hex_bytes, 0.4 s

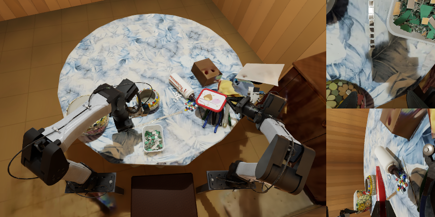R 320 723 428, -64 33 69, 37 92 -10, 8. L -145 740 309, 5 100 2, 37 0 -93, 61. Camera 867, 2 89 46, 100 -2 0

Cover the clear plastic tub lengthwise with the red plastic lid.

5EF4548A55617251F1FB27B59D84E6822ABA7D054B
